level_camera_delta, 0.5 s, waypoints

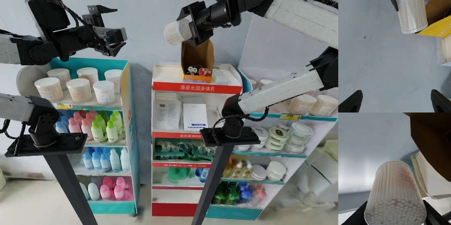R 57 86 628, -55 40 74, 45 88 -14, 69. L -160 89 592, 66 -15 74, 16 99 5, 93. Camera 408, 4 57 82, 100 -6 0

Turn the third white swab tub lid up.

R416495499503483538489 L500500500500501500501
